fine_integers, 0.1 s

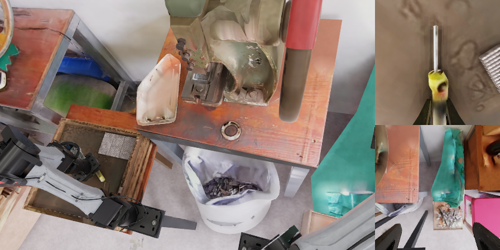R 276 -391 320, 46 -2 -89, -2 -100 1, 92. L 118 488 -120, 9 13 -99, 81 -58 0, 19. Camera 43 -188 870, 29 32 -90, 25 -93 -25
27595,-39097,31976,30354,-220,7465,9220,11815,48770,-12042,-27183,-14007,-2227,1947

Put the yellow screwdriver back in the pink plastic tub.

27609,-39092,32000,30347,-215,7482,9220,12777,48647,-6985,-27260,-13631,-2553,0
